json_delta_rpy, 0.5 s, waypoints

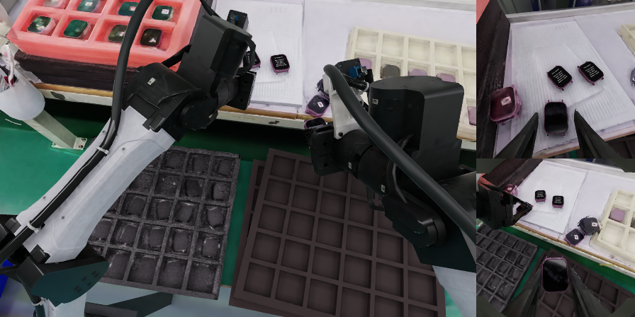R 404 -128 319, 68 29 -68, 39 -92 0, 39. L 524 34 284, 76 -15 -64, -20 -98 0, 50. Camera 170 -23 699, 40 6 -92, 14 -99 0

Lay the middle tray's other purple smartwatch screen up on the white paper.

{"right": {"grip": 0.00}, "left": {"position": {"x": -36.2, "y": 9.9, "z": 34.5}, "rotation": {"roll": -0.4, "pitch": -1.3, "yaw": -1.9}}}
